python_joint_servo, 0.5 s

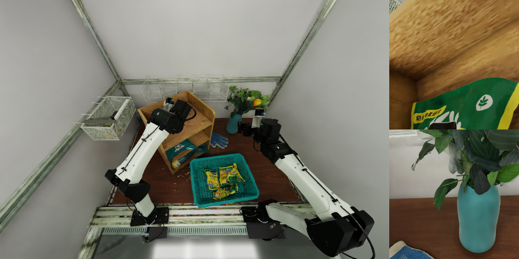R joints 13 70 64 -13 8 8, 405 -245 310, 94 5 -34, 2 -100 -9, 89. L joints -36 102 123 -85 -57 -20, 378 233 369, 66 57 -49, 27 -79 -55, 37. Camera -40 57 789, 65 0 -76, -1 -100 -1
right.servo_j([0.223, 1.223, 1.111, -0.233, 0.141, 0.144])
right.gripper.move(0.089)
left.servo_j([-0.626, 1.772, 2.154, -1.475, -0.997, -0.341])
left.gripper.move(0.037)

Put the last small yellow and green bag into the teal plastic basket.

left.servo_j([-0.866, 1.739, 2.191, -1.483, -1.104, -0.342])
left.gripper.move(0.000)
